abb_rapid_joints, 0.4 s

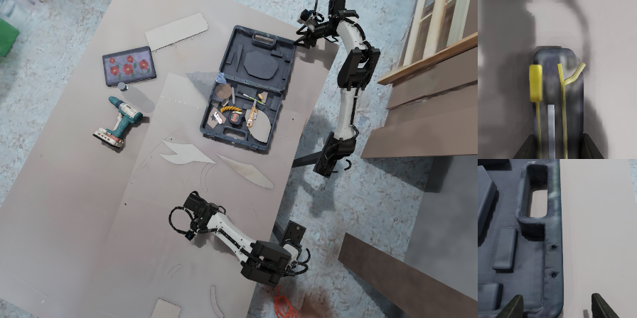R joints -61 154 134 -52 -47 -61, 382 -668 41, 75 16 -64, 16 -98 -6, 56. L joints -2 118 77 -44 -25 -77, 390 290 22, 10 42 -90, 97 -24 -1, 35. Camera 337 56 938, 4 -8 -100, -90 -45 0
T_ROB_R: MoveAbsJ [-61.4,153.7,134.1,-51.6,-47.1,-60.5], vmax, fine, tool0;
T_ROB_R: g_MoveTo 56.5;
T_ROB_L: MoveAbsJ [-1.8,117.5,76.8,-43.9,-25.2,-76.6], vmax, fine, tool0;
T_ROB_L: g_MoveTo 35.4;

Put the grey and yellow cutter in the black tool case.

T_ROB_R: g_MoveTo 56.2;
T_ROB_L: MoveAbsJ [-9.0,106.3,79.0,-52.4,-24.5,-67.7], vmax, fine, tool0;
T_ROB_L: g_MoveTo 0.0;
